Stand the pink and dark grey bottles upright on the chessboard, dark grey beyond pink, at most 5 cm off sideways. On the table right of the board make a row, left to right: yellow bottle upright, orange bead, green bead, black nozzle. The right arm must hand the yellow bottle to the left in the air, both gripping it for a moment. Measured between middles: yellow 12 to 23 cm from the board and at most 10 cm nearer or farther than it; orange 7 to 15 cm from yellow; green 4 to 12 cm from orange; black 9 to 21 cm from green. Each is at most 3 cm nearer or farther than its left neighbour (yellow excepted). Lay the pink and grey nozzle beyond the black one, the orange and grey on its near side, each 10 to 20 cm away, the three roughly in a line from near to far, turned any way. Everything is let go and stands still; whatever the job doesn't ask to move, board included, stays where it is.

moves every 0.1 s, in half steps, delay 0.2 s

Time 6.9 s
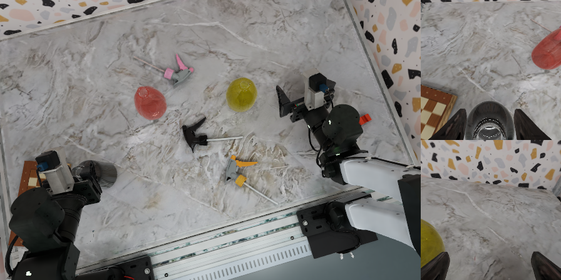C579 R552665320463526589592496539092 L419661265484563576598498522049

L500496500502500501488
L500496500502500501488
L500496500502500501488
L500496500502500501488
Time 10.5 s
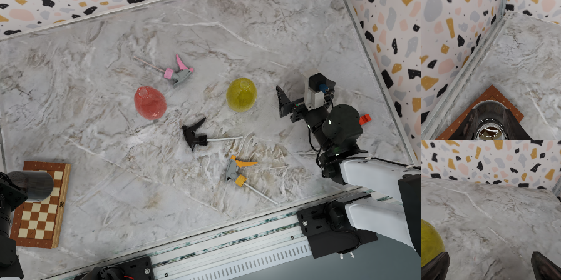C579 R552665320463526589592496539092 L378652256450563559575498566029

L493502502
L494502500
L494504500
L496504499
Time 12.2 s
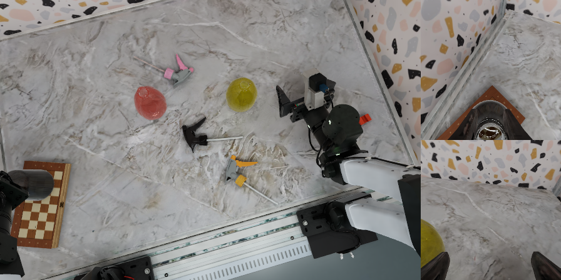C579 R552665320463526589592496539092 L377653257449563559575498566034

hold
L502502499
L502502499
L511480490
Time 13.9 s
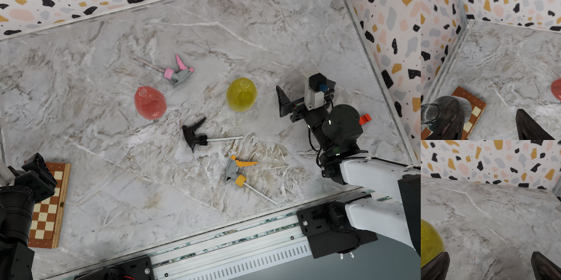C579 R552665320463526589592496539092 L403640265466562571590498544056

L573516544500526500500
L557514534500520500500
L555512533500520500500
L560510539500520500500
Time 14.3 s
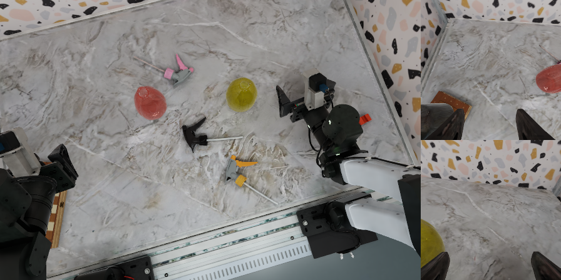C579 R552665320463526589592496539092 L413642271476563574594498533056

L574514547500526500500
L559508536502520501500
L556502538504520501500
L561498541504522501500
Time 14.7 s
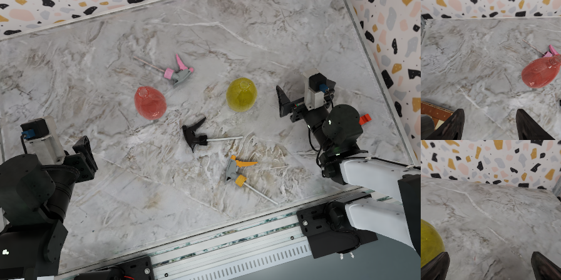C579 R552665320463526589592496539092 L423646277485564575598498521056

L576504549502528501500
L561498541504524501500
L562486546508524500500
L569482550508528500500
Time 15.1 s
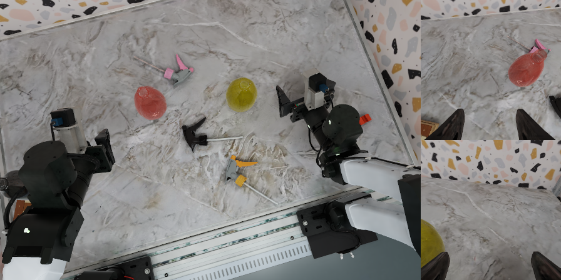C579 R552665320463526589592496539092 L432650283493565575599499511056

L582486557508532500500
L569488545506528500500
L559492543506524500500
L551490541507522498500
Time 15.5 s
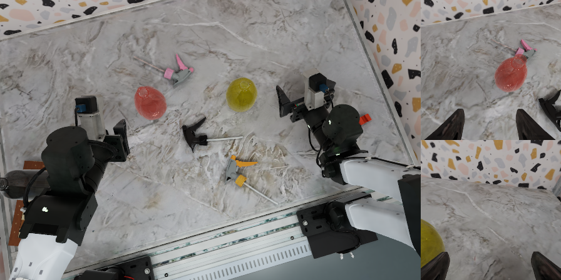C579 R552665320463526589592496539092 L441651290501565576600499500056

L551492543507520498500
L548494538504520499500
L541490532506518500500
L536486526506516500500
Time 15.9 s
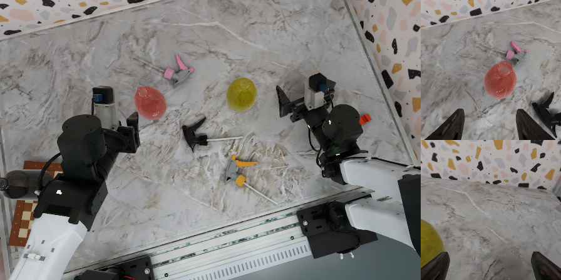C579 R552665320463526589592496539092 L446654295507565576600499492056

L530488520506512500500
L525490521504510499500
L521494520504510499500
L521494522502508499500
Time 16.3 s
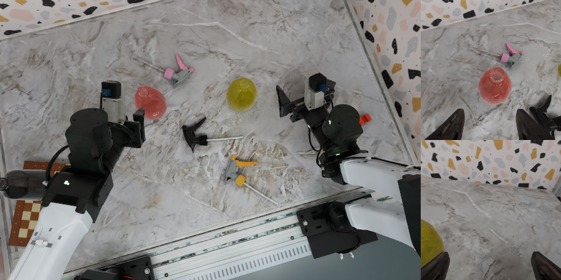C579 R552665320463526589592496539092 L449655298509564576599499489056

L519496522502508499500
L518492517504508499500
L517488513504508499500
L516486509504508499500
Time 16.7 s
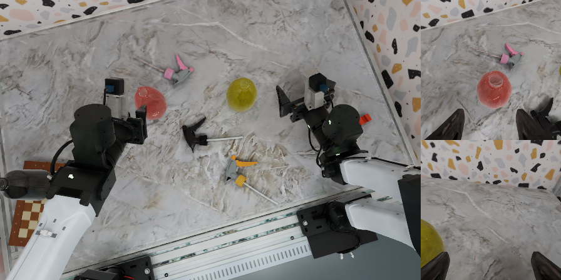C579 R552665320463526589592496539092 L450656300510564576599499488056

L517488507502508499500
L517488507502508499500
L515490504502508499500
L515490504502508501500
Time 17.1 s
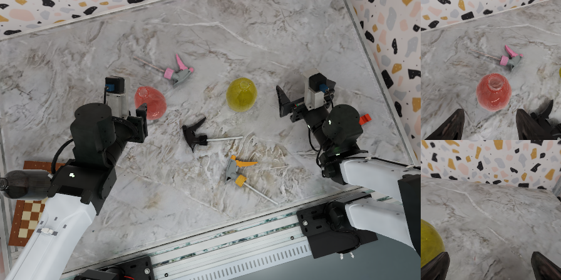C579 R552665320463526589592496539092 L450656301510563577599499488056

L515490504502508501500
L515490504500506500500
L515490504500506500500
L515490504500506500500
L515492504500506500500
L514492504500506500500
L514494504500506500500
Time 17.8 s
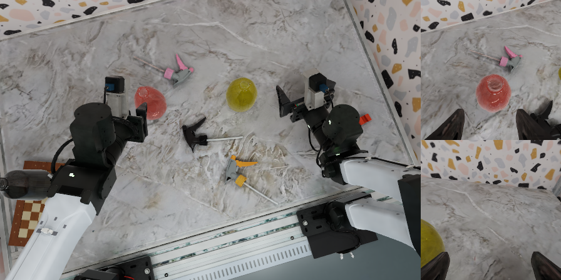C579 R552665320463526589592496539092 L450655302511563577599499488056

L514494504500506500500
L514492504500506500500
L514494502500506500500
L514492504500506500500
L514492504500506500500
L514492504500506500500
L514494502500506500500
L514494504500506500500
L514494502500506500500
L514494502500506500500
L512494501500506500500
L512494501500506500500
L512494501500506500500
L512494501500506500500
L512494501500506500500
L510496501
L506500500
L502506499
L501506498
L501504498
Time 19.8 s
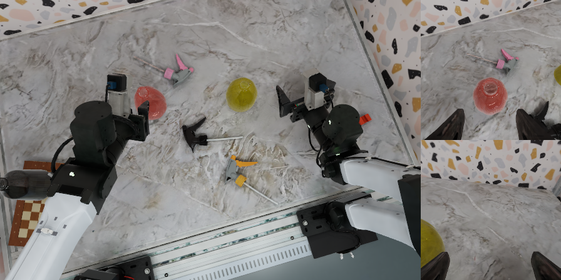C579 R552665320463526589592496539092 L452654302513562578599499485056

L501504498
hold
L503510513
L502518530
L505528543
L506526547
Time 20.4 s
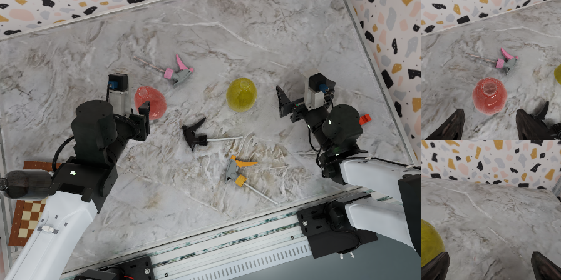C579 R552665320463526589592496539092 L452655303513563577599499485056

L504514538
L503504536507498498500
L502500532509498498500
L502502532507498498500
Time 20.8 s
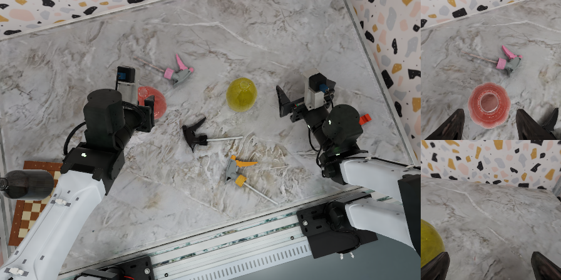C579 R552665320463526589592496539092 L453661308513565575599499485056

L501504525
L501502521
L499500518
L501500519
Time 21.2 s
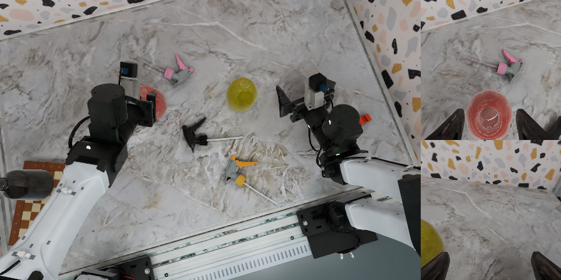C579 R552665320463526589592496539092 L454663312513565575599499485056

L501504521
L499504518
L498502514
L497496510
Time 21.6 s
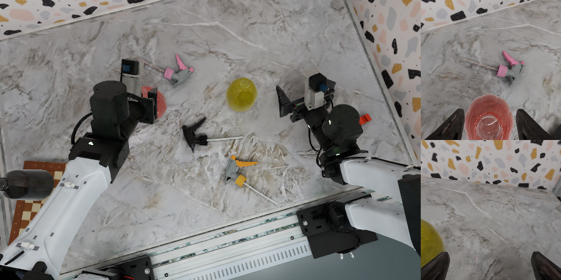C579 R552665320463526589592496539092 L454664314513564576599499485056

L498494508
L498494508
L498494506
L498496506
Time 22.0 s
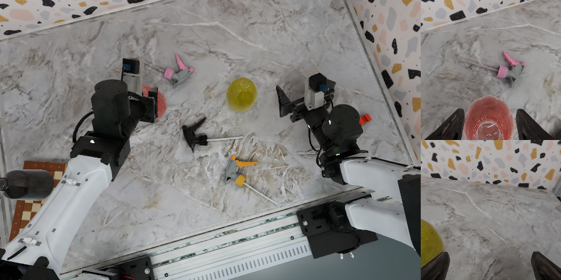C579 R552665320463526589592496539092 L454665315513564576599499485056

L498496506
L497496505
L498496506
L498496506
L498496506
L498496506
L498496506
L497496505
L497498503
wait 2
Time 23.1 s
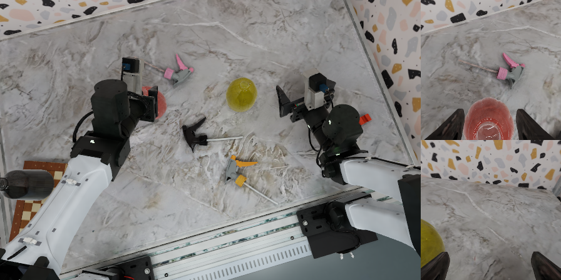C579 R552665320463526589592496539092 L454664315513563576599499485056

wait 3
L498502499500500500494
L498502499500500500494
L500502500500500500488
L500502500500500500488
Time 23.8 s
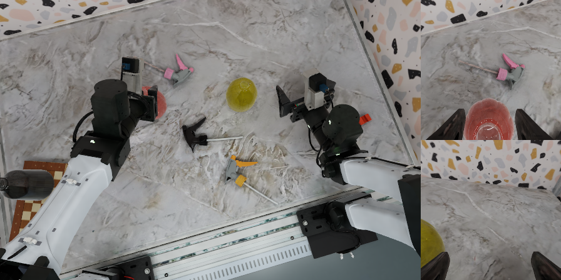C579 R552665320463526589592496539092 L454664316513563577599498485053

L501502498499500502488
L499502498499500502488
L498502499500500500488
L496502499499500502488
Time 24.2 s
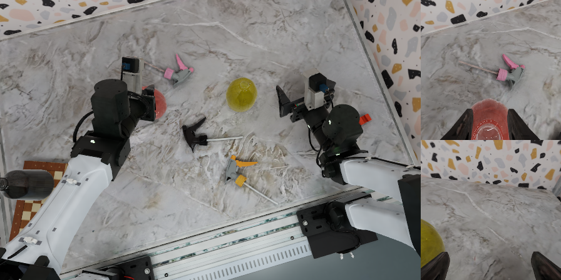C579 R552665320463526589592496539092 L454664316513563577599498485036

L499502498499500502488
L501502498499500502488
L499502498500500500488
L496502499500500500494
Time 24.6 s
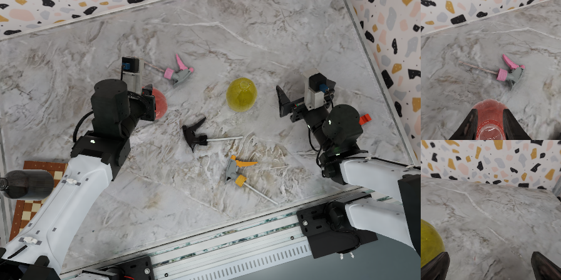C579 R552665320463526589592496539092 L454664316513562577599498485028

L496502499499500502494
L499478498499500502494
L501454498499500502504
L488422474500492500500
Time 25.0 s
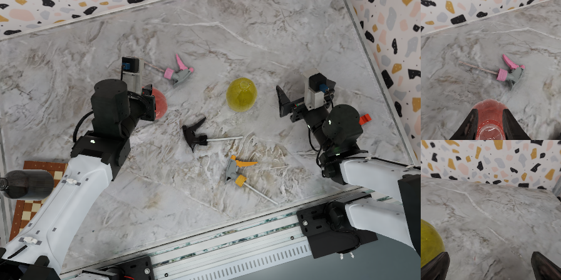C579 R552665320463526589592496539092 L454664316513562577599498485027

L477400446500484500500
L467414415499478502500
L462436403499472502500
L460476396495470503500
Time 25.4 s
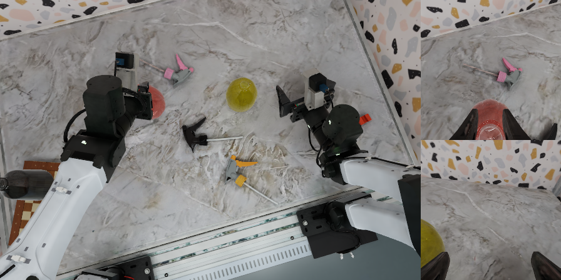C579 R552665320463526589592496539092 L453654314511562578599497488027

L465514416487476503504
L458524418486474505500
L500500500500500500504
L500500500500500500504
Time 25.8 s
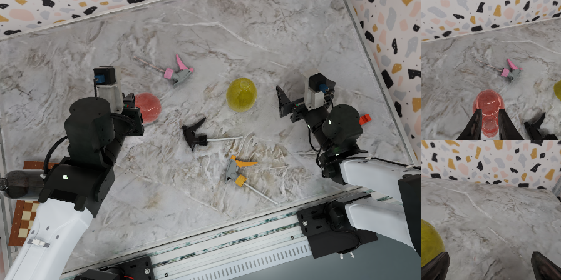C579 R552665320463526589592496539092 L449646302503560580600497499018

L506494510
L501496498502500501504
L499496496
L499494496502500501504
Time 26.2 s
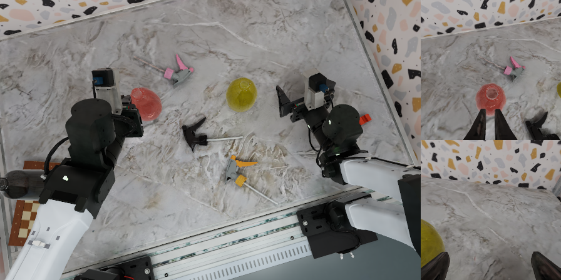C579 R552665320463526589592496539092 L449647302501561579600496501010

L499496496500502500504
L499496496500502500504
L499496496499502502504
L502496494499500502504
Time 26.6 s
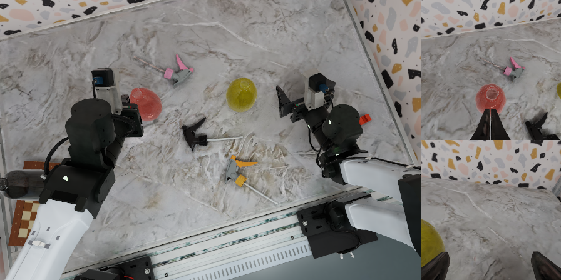C579 R552665320463526589592496539092 L449647302502560580600496501002

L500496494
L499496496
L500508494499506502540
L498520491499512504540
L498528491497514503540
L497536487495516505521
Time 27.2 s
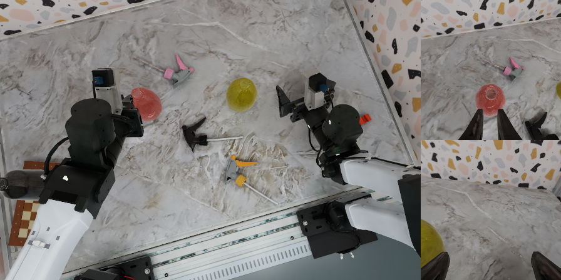C579 R552665320463526589592496539092 L449646302502560580600496500028

L497536487495514505513
L499534487497514505500
L499534487497512505500
L499534489495512505500
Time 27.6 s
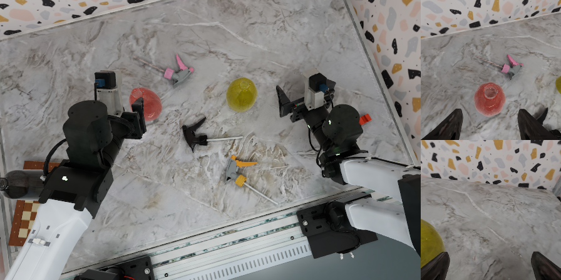C579 R552665320463526589592496539092 L449649302507561579600497494060

L498532491495512505500
L499528489495510505500
L497524489497508503500
L497520487497506503500
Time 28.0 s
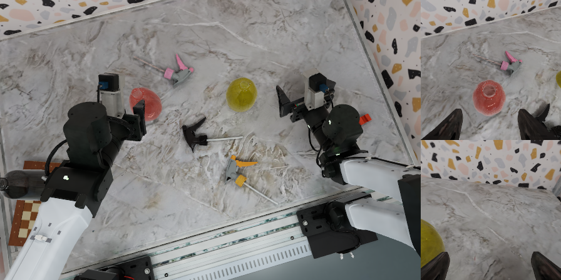C579 R552665320463526589592496539092 L449652302510561578599498490060

L497518489
L497516489
L497516489
L497516489
